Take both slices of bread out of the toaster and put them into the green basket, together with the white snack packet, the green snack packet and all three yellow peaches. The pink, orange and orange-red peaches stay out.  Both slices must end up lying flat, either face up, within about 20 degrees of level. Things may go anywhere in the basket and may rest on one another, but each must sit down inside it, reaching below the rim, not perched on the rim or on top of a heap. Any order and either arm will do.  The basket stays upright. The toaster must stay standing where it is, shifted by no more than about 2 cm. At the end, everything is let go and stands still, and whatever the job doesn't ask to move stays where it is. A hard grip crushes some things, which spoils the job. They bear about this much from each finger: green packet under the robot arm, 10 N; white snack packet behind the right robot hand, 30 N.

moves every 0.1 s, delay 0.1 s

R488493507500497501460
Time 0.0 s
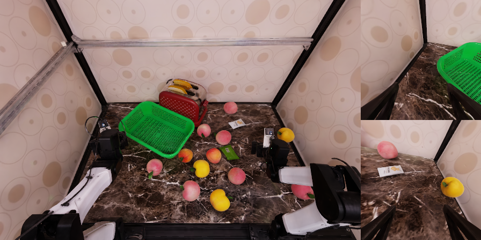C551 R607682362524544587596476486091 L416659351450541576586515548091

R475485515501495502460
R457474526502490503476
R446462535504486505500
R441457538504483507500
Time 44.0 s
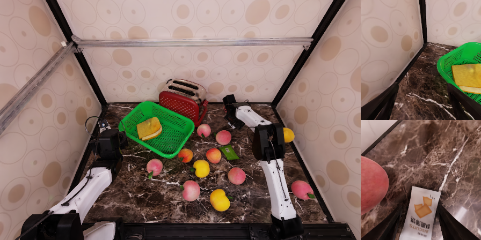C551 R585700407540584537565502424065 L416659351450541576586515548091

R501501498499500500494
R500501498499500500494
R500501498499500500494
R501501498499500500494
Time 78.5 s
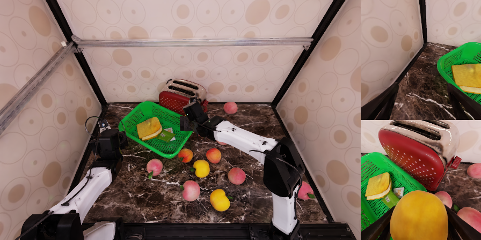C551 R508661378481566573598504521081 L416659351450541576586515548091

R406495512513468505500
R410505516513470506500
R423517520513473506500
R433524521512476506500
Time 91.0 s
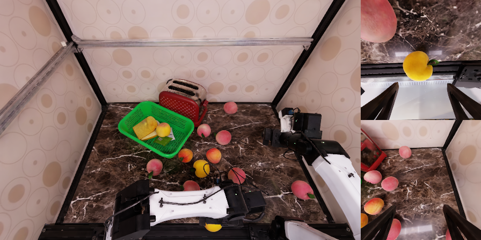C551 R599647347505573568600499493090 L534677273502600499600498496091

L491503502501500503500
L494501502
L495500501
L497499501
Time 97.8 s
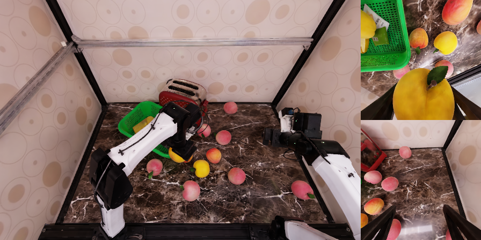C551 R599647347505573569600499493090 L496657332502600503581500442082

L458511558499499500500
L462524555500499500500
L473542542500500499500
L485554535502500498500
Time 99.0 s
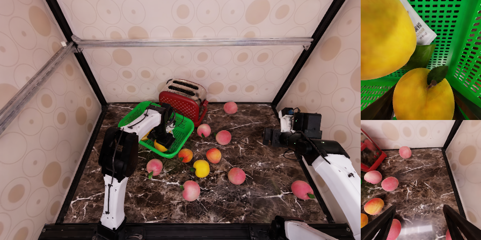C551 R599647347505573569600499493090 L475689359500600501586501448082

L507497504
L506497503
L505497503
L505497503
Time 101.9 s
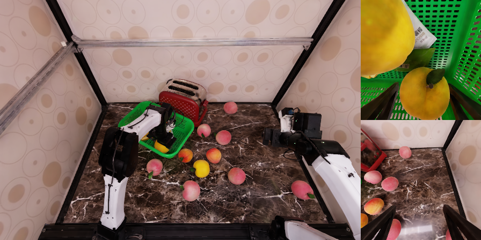C551 R599647347505573569600499493090 L476689360500600503586501448090

L504452499500503499500
L505437496500506499500
L515426484500515499500
L524423472499523500500
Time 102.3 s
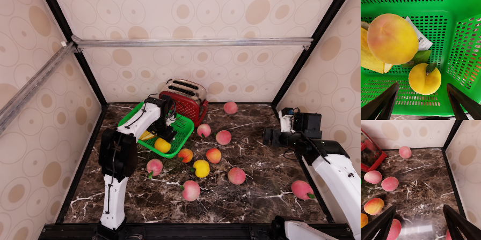C551 R599647347505573569600499493090 L477676363502600507584502446090

L544445454497532501500
L557465445497537502500
L563496439493539504500
L563512444493539505500
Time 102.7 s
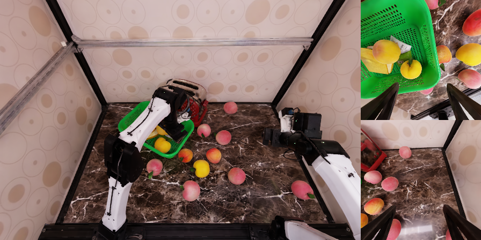C551 R599647347505573569600499493090 L493662353503600506563503423090

L558522452495535504500
L554532458495532504500
L547536466496525504500
L543533474498520502500
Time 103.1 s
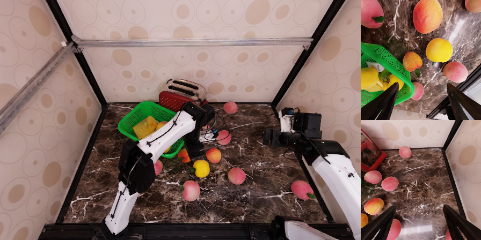C551 R599647347505573569600499493090 L513668337500600501529501404090

L532527482500512500500
L523523488500507499500
L512515494
L507509498
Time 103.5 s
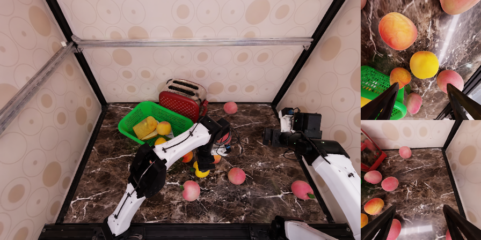C551 R599647347505573569600499493090 L523676330499600500515500401090

L503505499
L501504499
L500504498
L500504498
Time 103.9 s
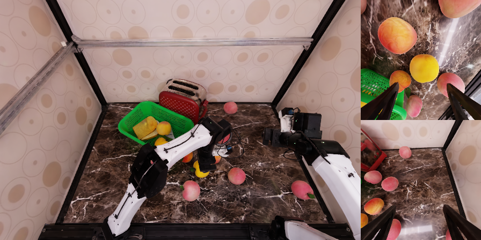C551 R599647347505573569600499493090 L525677330500600501515501401090

L499504498
L499504498
L499504497
L499504497
L499504497
L499503497
L499503498
L499503498
L500502498
L500502498
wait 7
L501510499
L501519498
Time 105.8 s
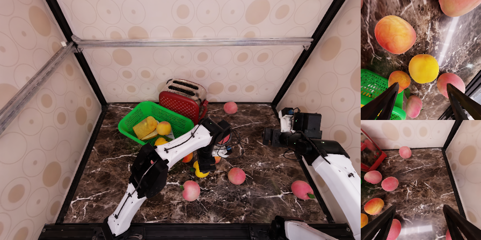C551 R599647347505573569600499493090 L524678329499600500515500401090

L502529498
L504533501
L507530503503500498500
L508527505503500497500
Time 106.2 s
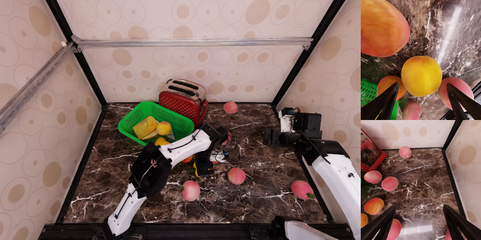C551 R599647347505573569600499493090 L522688328496600497515498401090

L508520505503500497500
L508514505503500497500
L507506504503500497500
L506502503502500498500
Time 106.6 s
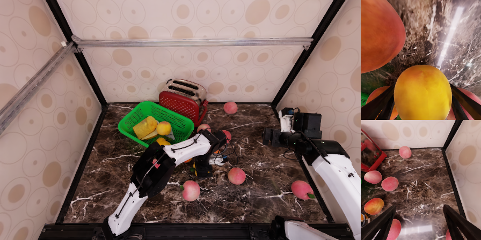C551 R599647347505573569600499493090 L523695328498600498514498401090

L504499502
L504498501
L503498501
L503498501
L503498501
L503498501
L503498501
L503498501
L503498501
L503498501
L502498502
L502498502
L501498502
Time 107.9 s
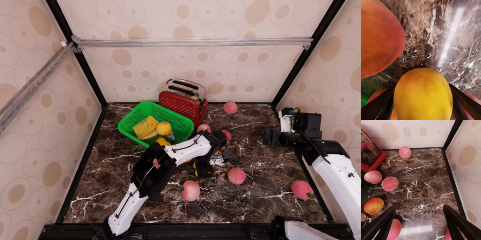C551 R599647347505573569600499493090 L524695328499600499514499401090

L501498502
L501498502
L501498502
L501498502
L501498502
L501498502
L500499501
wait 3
L499500500500499500495
L499500500500499500495
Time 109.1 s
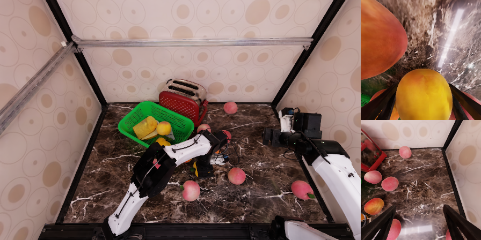C551 R599647347505573569600499493090 L525695329499600499514500401089

L499500500500499500492
L499500500500500500492
L499500500500500500492
L499500500500500500492
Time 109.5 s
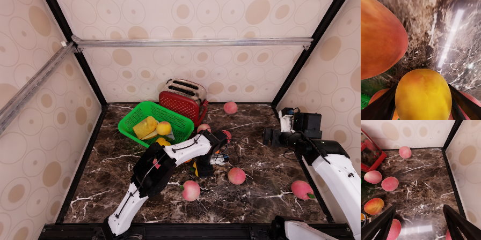C551 R599647347505573569600499493090 L525695329499600499515500401083

L499500500500500500492
L499500500500500500495
L499500500500500500506
L499488500
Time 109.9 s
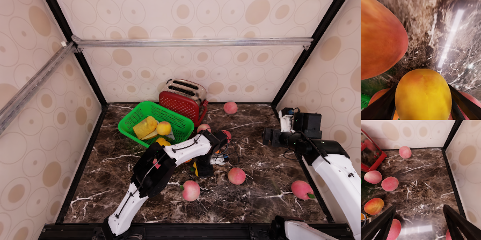C551 R599647347505573569600499493090 L525695329499600500515500401081

L499476500
L496456503500501499500
L494440505499502497500
L483430513499504495500
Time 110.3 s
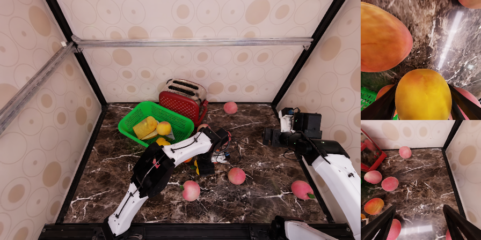C551 R599647347505573569600499493090 L526690330500600500514500401081

L473423520498505493500
L460427533499507491500
L453432540501509488500
L449447543503511487500
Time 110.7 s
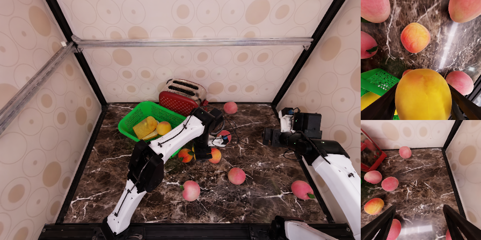C551 R599647347505573569600499493090 L521671341509600502513500401081

L450457543504513487500
L454469547507515486500
L458478551509516486500
L466511549506516489500
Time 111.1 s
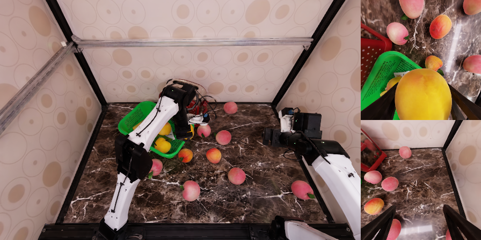C551 R599647347505573569600499493090 L503658360522597508508506401081

L474537548503515492500
L489556535501514494500
L501560528502513493500
L511552516503510494500
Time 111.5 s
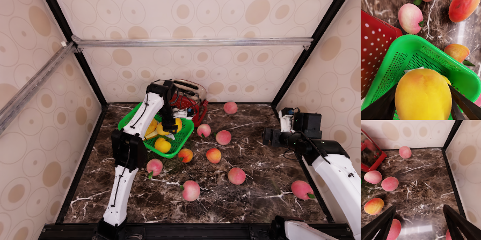C551 R599647347505573569600499493090 L492670374528596506501506400081

L515545513504508494500
L514537512504505495500
L514531510504504495500
L512520507503503496500
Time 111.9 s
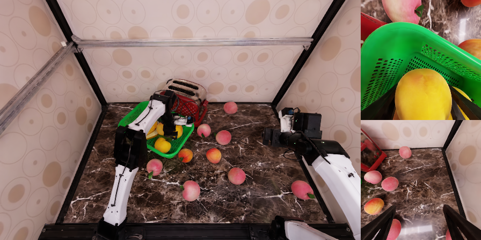C551 R599647347505573569600499493090 L493685377530595505495507400081

L510510503502503496500
L508503502502503497500
L506502499500502497500
L505503497499502497500
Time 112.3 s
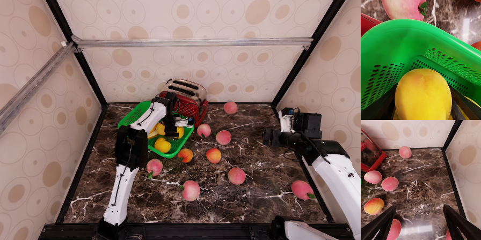C551 R599647347505573569600499493090 L495688379531595508495510401081

L505503496499502498500
L504503496499502498500
L504502496499502498500
L504502496499502498500
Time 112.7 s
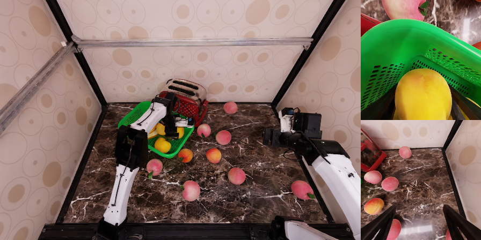C551 R599647347505573569600499493090 L495688379532595508495510401081

L504501497499502498500
L504501497499502498500
L504501497499502498500
L504501497499502498500
L504501497499502498500
L504501497499502498500
L503501497
L502502498
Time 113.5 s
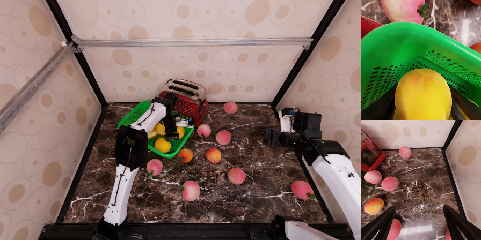C551 R599647347505573569600499493090 L496688378533594507494510401081

L501502498
L501502498
L501502498
L501502498
L501502498
L501502498
L500502499
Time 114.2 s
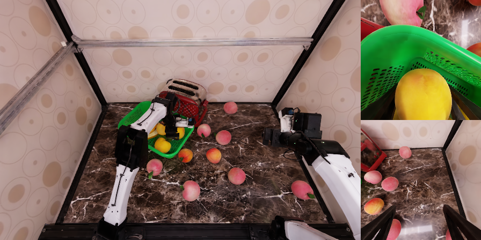C551 R599647347505573569600499493090 L496688378534594506494509401081

hold
hold
hold
L500500500500500500514
L500500500500500500510
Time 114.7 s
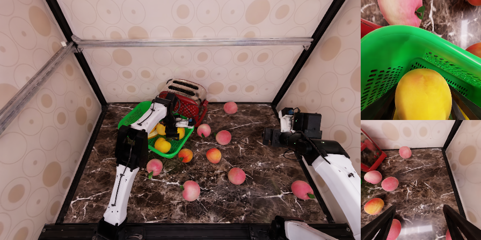C551 R599647347505573569600499493090 L496689378534594506493509401083

L500500500500500500507
hold
hold
hold
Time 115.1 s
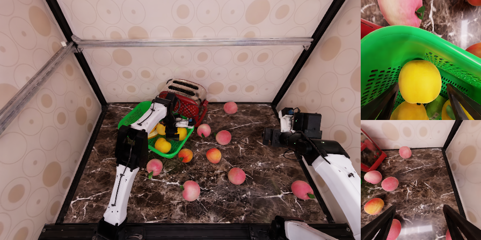C551 R599647347505573569600499493090 L496689378534594506493509401090

L497490499
L495481498
L490465491502500501500
L486450486504500502500
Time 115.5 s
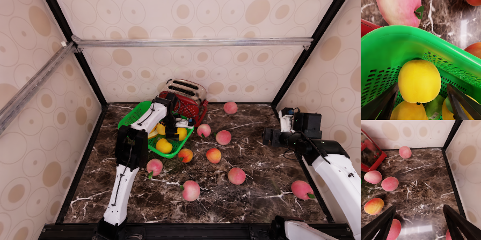C551 R599647347505573569600499493090 L496688377534594505493508401090

L480436471512500506500
L475425460519501509500
L472427456525500511500
L478433464530500512500
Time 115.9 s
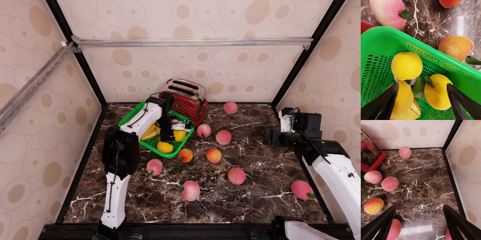C551 R599647347505573569600499493090 L490676365528596508491511401090

L481449473527499510500
L481461479523497509500
L482468487517496506500
L484472490512496504500
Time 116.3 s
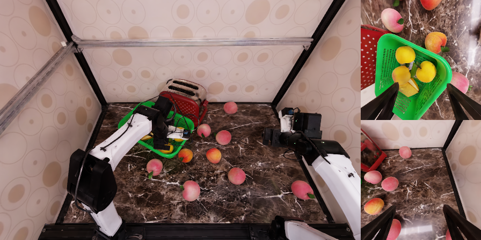C551 R599647347505573569600499493090 L485662351521594527486531406090

L489476497509496502500
L492482501507496502500
L494487502505497501500
L495488502505497501500
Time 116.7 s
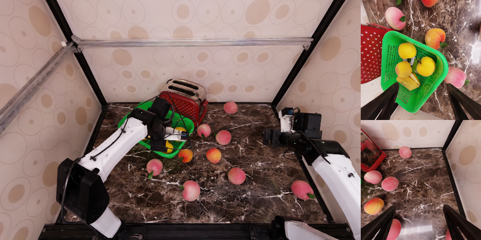C551 R599647347505573569600499493090 L483658349519593532486535408090

L495488502505497501500
L495488502505497501500
L495488502505497501500
L496488501505497500500
